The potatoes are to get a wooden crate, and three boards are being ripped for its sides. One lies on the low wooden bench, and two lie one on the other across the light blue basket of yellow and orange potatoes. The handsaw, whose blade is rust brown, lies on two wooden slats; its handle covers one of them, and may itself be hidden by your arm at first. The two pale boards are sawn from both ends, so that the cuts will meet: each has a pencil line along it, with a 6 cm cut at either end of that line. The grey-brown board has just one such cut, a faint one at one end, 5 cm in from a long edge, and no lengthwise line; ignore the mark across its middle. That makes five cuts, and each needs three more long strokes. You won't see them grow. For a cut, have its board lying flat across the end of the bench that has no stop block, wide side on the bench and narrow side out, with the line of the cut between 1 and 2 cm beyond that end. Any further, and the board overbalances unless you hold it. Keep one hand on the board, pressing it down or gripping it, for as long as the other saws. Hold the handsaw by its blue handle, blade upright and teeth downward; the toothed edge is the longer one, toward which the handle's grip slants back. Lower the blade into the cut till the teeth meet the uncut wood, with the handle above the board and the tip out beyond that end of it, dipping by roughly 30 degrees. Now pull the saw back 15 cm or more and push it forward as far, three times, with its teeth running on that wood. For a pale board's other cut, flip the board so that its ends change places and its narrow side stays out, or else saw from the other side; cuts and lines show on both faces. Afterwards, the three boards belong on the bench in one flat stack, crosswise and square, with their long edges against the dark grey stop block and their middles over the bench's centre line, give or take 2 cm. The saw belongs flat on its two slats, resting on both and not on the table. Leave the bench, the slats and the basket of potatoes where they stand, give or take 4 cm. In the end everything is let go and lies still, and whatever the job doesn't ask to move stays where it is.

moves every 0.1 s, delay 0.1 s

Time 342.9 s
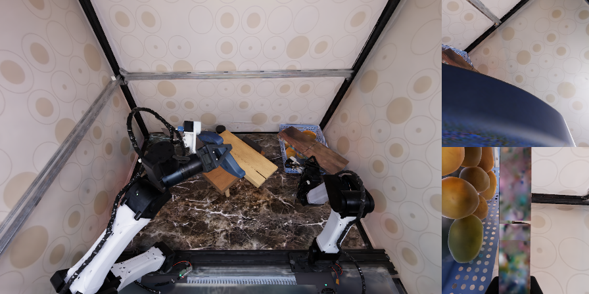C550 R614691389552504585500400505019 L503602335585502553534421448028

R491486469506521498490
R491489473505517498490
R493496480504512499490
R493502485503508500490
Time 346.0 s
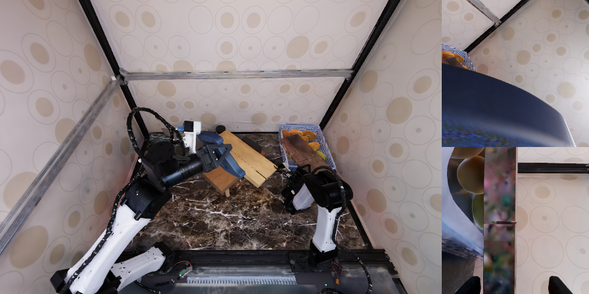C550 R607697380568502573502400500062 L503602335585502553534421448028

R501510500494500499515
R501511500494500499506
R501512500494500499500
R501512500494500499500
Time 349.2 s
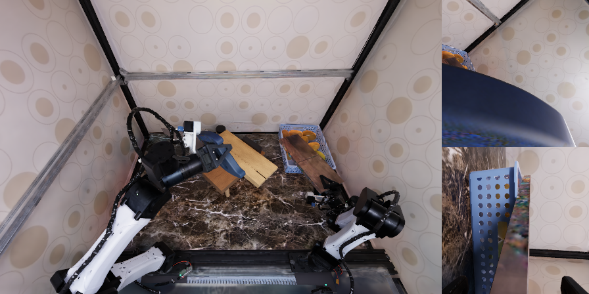C550 R618700364471510595502401511077 L503602335585502553534421448028

R512495502508480499500
R509496501506485499500
R508498500504490499500
R502500498502494500500
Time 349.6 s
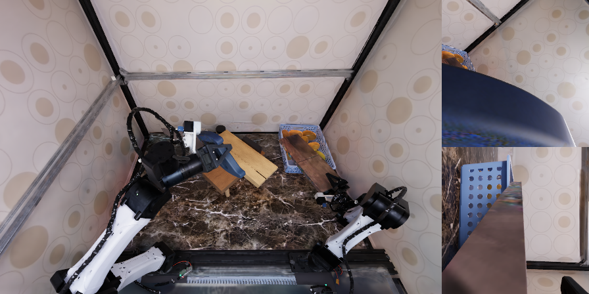C550 R625699366458503591500400504077 L503602335585502553534421448028

R498501497501496500500
R497501497501497500500
R498501497
R499501498
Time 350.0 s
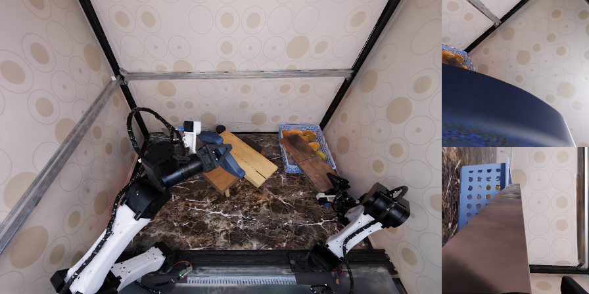C550 R624699366456502590500400503077 L503602335585502553534421448028

R499501498
hold
hold
hold
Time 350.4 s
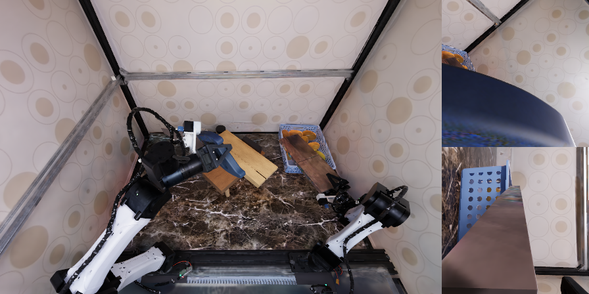C550 R624699366455502589500400502077 L503602335585502553534421448028

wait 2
R500502500
R500504500
R500504500
R500502500
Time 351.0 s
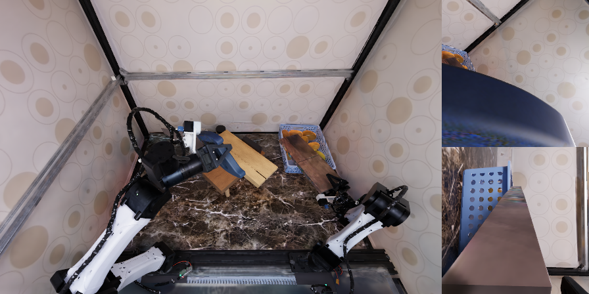C550 R624700366455502589500400503077 L503602335585502553534421448028

R500500500500500500460
R500499500500500500460
R501499500500500500460
R500499500500500500462
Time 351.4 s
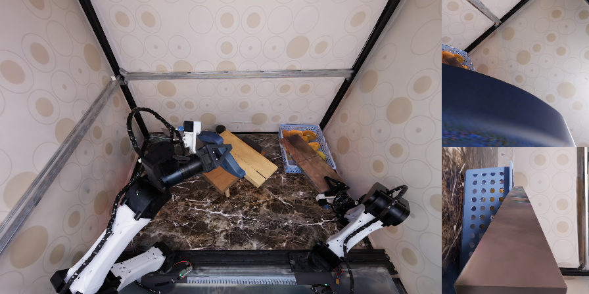C550 R624700366455502589500400503029 L503602335585502553534421448028

R500499500500500500471
R500501500499500500482
R500500500499500500482
R500500500500500500482
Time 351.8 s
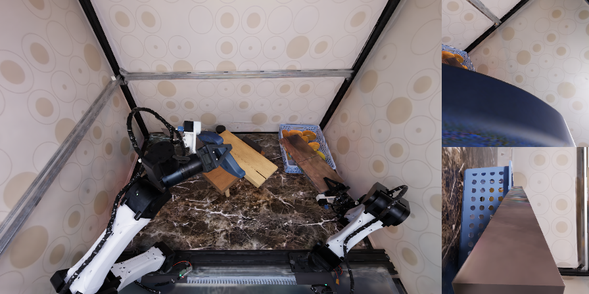C550 R624700366455502589500400502019 L503602335585502553534421448028

R500494500499500502490
R500488500498500505490
R500476500499500505490
R500466500500500504490
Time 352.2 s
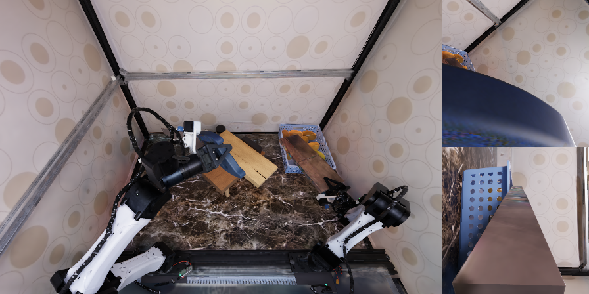C550 R624698366455503589506400506019 L503602335585502553534421448028

R500460500503500500490
R500455500507500495490
R500458501509500492490
R500463501509500490490
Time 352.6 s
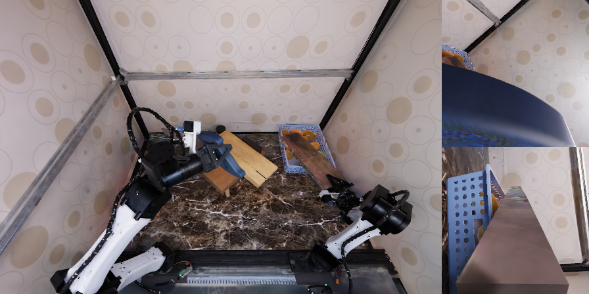C550 R624691365455502589510401507019 L503602335585502553534421448028

R501471501509500490490
R501475501509500490490
R501478502509500490490
R502479502509500490490
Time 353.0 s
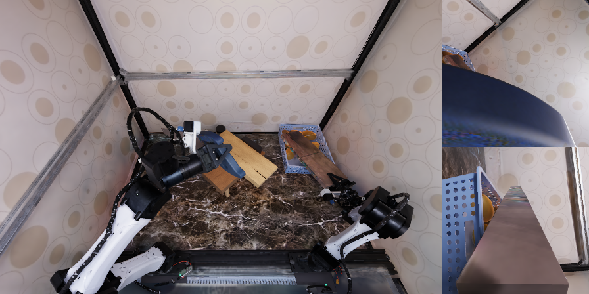C550 R624689365455502589511401508019 L503602335585502553534421448028

R501479502509500489490
R501479502509500489490
R502479502509500489490
R502481502509500490490
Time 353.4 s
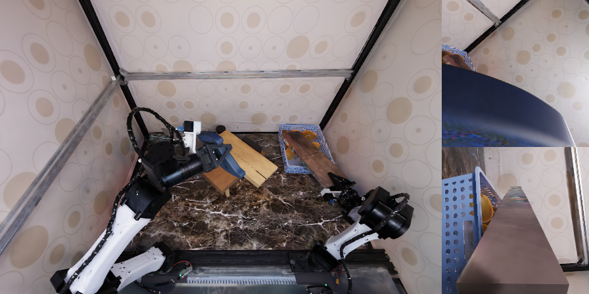C550 R624688365455501589510401506019 L503602335585502553534421448028

R501485502507500491490
R501490501505500494490
R500494500503500496490
R501497500502501498490
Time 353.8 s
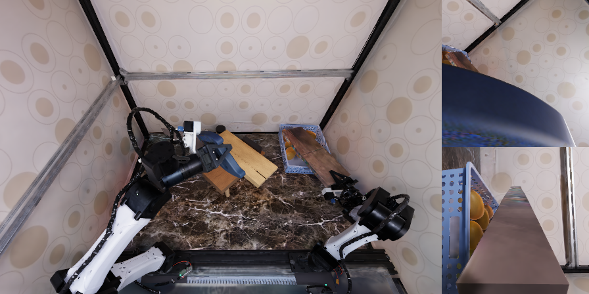C550 R624684366455499589503400501019 L503602335585502553534421448028

hold
hold
R500502500
R500503500
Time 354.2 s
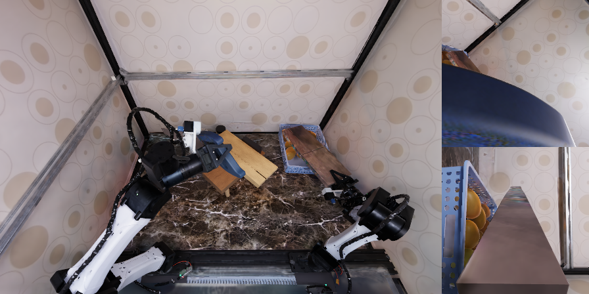C550 R624683366454499589501400499019 L503602335585502553534421448028

R500503500
R500503500
R500503500
R500503500
R500503500
R512500505499510502490
R523498511499520502490
R525489516499528501490
R523480519500533499490
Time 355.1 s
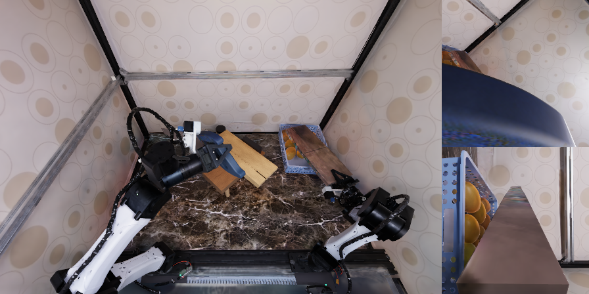C550 R628683368466499594504400500019 L503602335585502553534421448028

R504471520502529496490
R488467520503525495490
R469468516503518495490
R457467513504513495490
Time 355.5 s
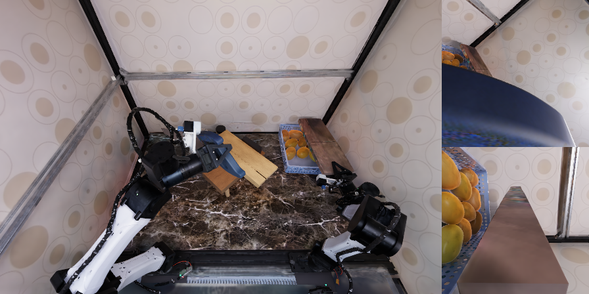C550 R622675374488499599502400500019 L503602335585502553534421448028

R451467506506509495490
R448466502507507495490
R447466496508504495490
R447465491509503496490
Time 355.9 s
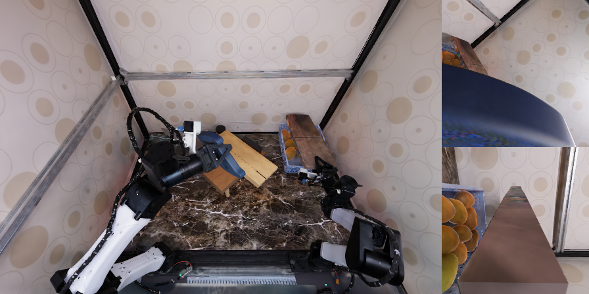C550 R600670376487501599501400501019 L503602335585502553534421448028

R448464486510501497490
R448464482511500498490
R448464477511498500490
R449464474512496501490
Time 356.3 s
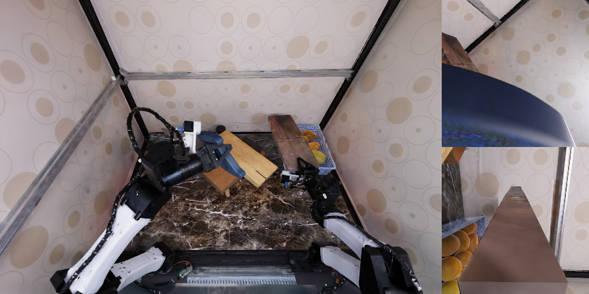C550 R578667370480502598499400502019 L503602335585502553534421448028

R450464470512495502490
R451464468512494503490
R452464465511492505490
R454464463511491506490
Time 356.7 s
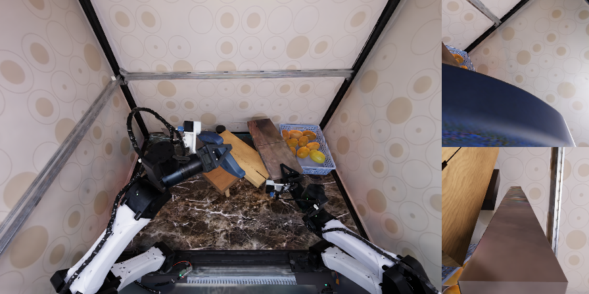C550 R557666359466502594498400502019 L503602335585502553534421448028

R455465461511489507490
R455465460510488509490
R453465460509487509490
R451465460509485510490
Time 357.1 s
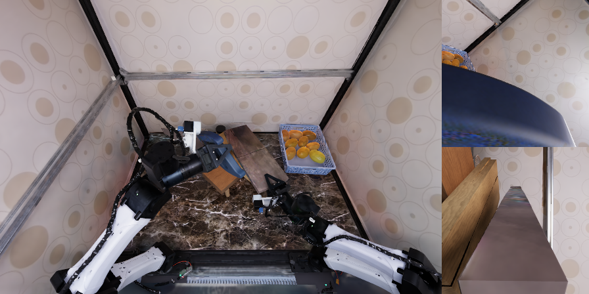C550 R539665345449502586498400501019 L503602335585502553534421448028

R447465464508484511490
R442462468509484513490
R439463481509486514490
R438461492509488516490
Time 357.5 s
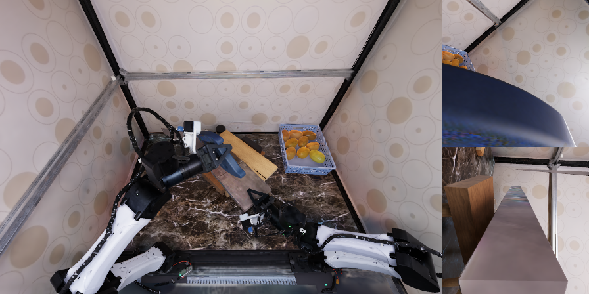C550 R520673332433510573489401504019 L503602335585502553534421448028

R446465508509492517490
R454470517509495517490
R466470521509498517490
R475469523509500518490
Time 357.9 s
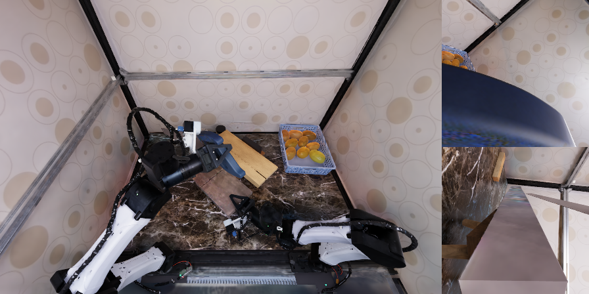C550 R505682335429515568484401505019 L503602335585502553534421448028

R485471518508500515490
R490478512507500513490
R492475506507499512490
R493473505507499511490
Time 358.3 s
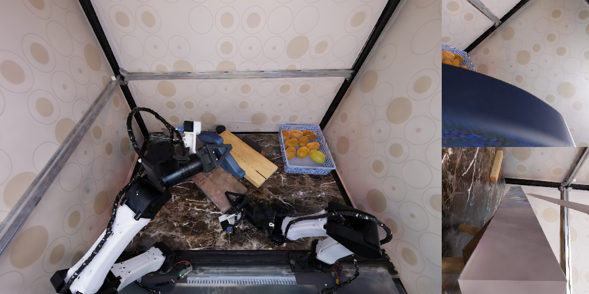C550 R503684338429512569488401504019 L503602335585502553534421448028

R494472504506499510490
R495472504506499510490
R495472504506499510490
R495472504506500510490
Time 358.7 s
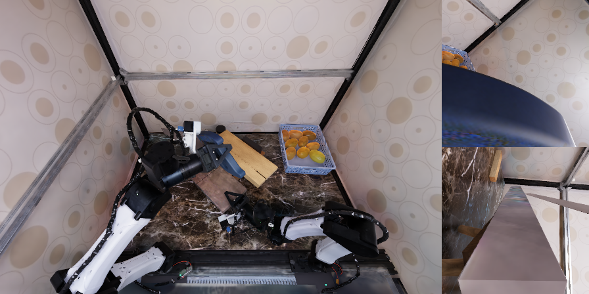C550 R503684338429512569488401504019 L503602335585502553534421448028

R495472503506500510490
R495472502506500510490
R497472502506500510490
R498475501505500509490
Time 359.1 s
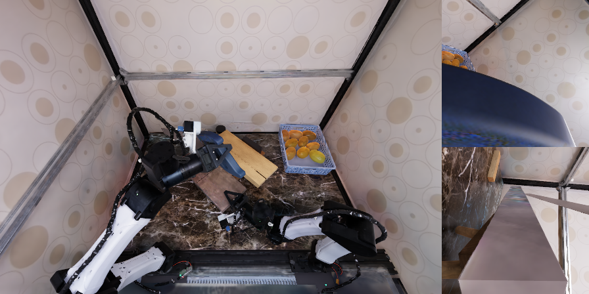C550 R502682339429509569490401503019 L503602335585502553534421448028

R499480501504500507490
R500487500502500505490
R500493500
R501498499
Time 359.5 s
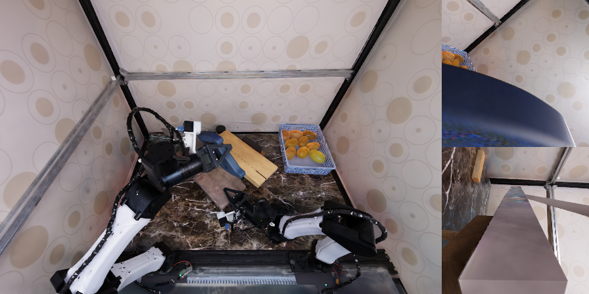C550 R501677340428502570497400499019 L503602335585502553534421448028

R501500500
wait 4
R500501499500499501490 L503501500499496501490
R500502499500499502490 L506501501498492502490
R500505499 L513499495498492502490
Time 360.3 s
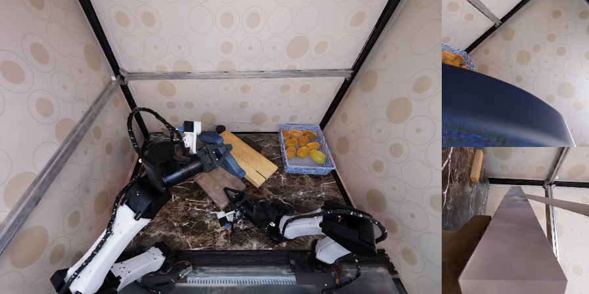C550 R501677340428502570497400499019 L505602334584502554535421449028

R500509499 L518497492498493503490
R500514499499499502490 L520495489498493503490
R501520499 L520495488498493503490
R502523499 L521497488498492503490
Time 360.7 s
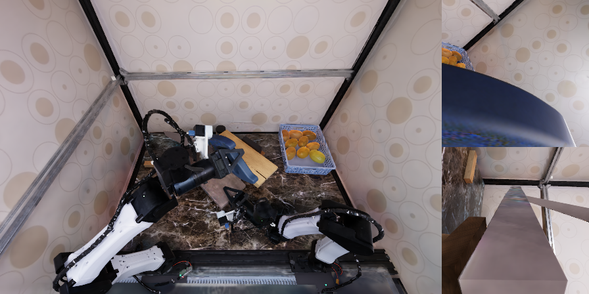C550 R501677340428498569501400497019 L515600327584503554536422449028

R503523498 L522500489497492504490
R503523498497499500490 L525502487496492505490
R502521497 L525504487496493505490
R502519497 L518506491496494505490
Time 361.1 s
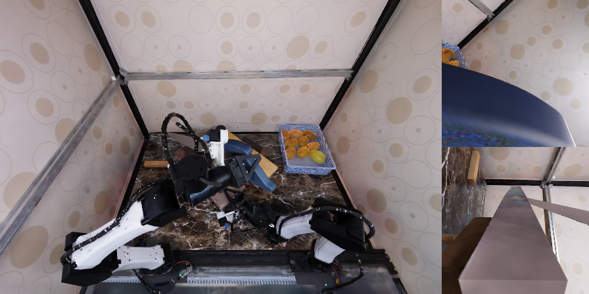C550 R501680340428498569501400498019 L524597320584504555536422449028

R503519497 L514508494496495505490
R503519497498500498490 L511507495496496505490
R503520497497500498490 L511508494497497505490
R503521498497500497490 L511510493497498506490
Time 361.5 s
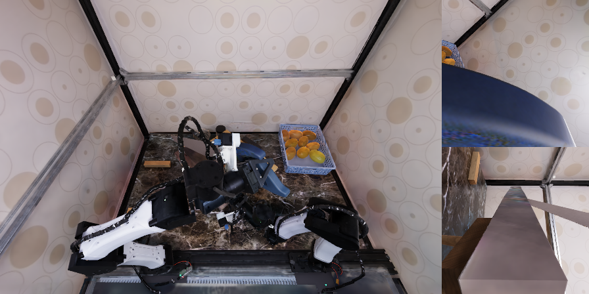C550 R500681340428497569502400498019 L529595317583504556537421451028

R504521497497500497490 L510512494497499506490
R504520497497500497490 L506512498497498506490
R504518497497500497490 L505513499497499506490
R504517497497500497490 L505512498497499506490
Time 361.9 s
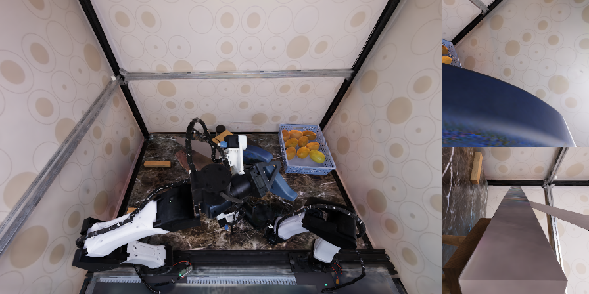C550 R500682340428498569501400499019 L532595315583504555537421451028

R504516497497500497490 L506512496497500506490
R504516497497500497490 L508513494497501507490
R503515498498500497490 L508514495497501507490
R501511499 L505515497498500507490
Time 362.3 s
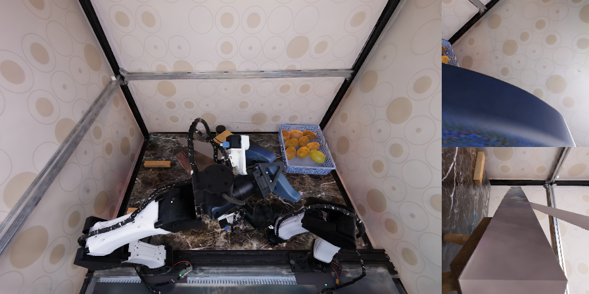C550 R501685340428501569499400500019 L534593313584503554535421450028

R500505499 L503516499498499507490
L502516500498499507490
R500496500 L501516501498499507490
R500497500 L502516501498499507490
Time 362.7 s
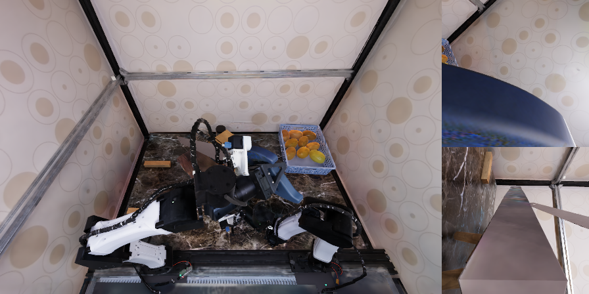C550 R501687340428502569498400501019 L534593313584504554535421450028

R500497500 L502516500498499507490
R500498500 L502515501498499507490
L501512500498499505490
L500507500499500503490
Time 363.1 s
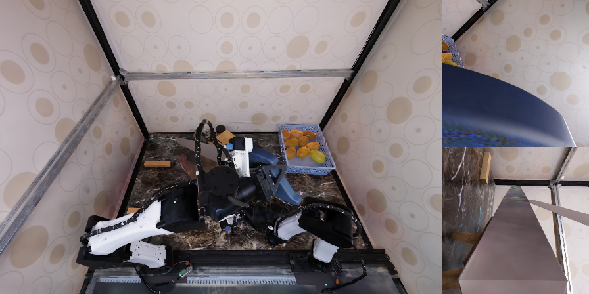C550 R501686340428502569498400501019 L535597313583509554540422452028

L499503500
hold
hold
hold
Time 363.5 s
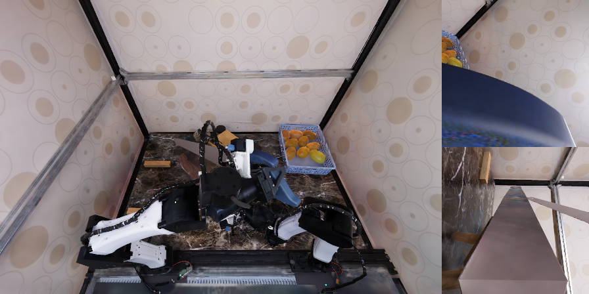C550 R501686340428501569499400501019 L535598313583510555541422452028

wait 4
R500502500
R500504500
R500507500
R499511500499500498490
R499515500499500497490
R499516500499500496490
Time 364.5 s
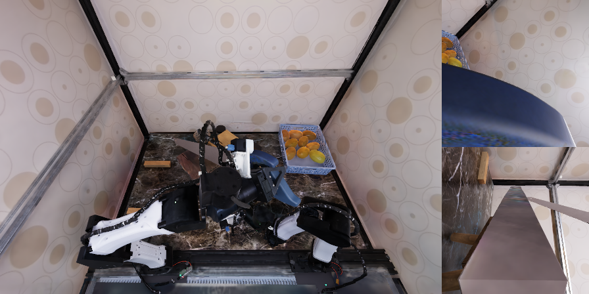C550 R501687340428501569499400500019 L535598313583510554541422452028

R500517500499500496490
R500516500499500496490
R500515500499500496490
R500514500498500496490
